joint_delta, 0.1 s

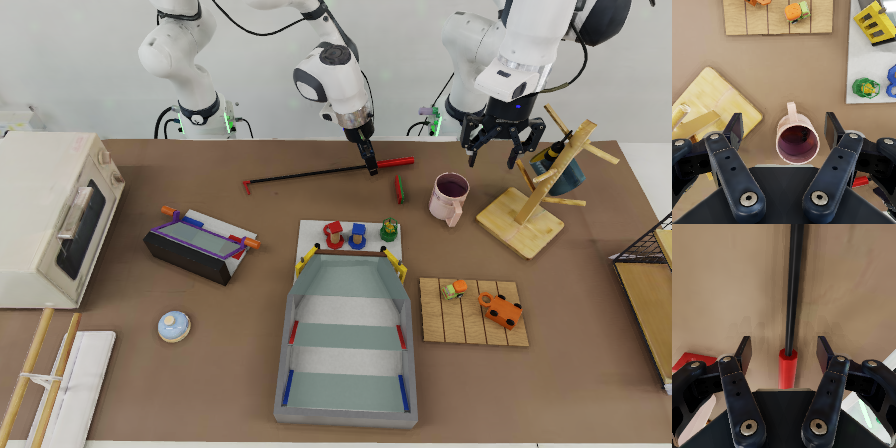R joints 64 8 -2 -138 15 163 128, 249 102 23, 4 30 -95, -98 -19 -10, 65. L joints -44 -24 22 -128 13 117 -19, 480 306 271, 18 -1 -98, -8 -100 0, 73. Camera 1060 -9 886, -58 1 -82, 1 100 1

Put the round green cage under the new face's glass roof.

R501422484490439424537499 L500500500500500500500499
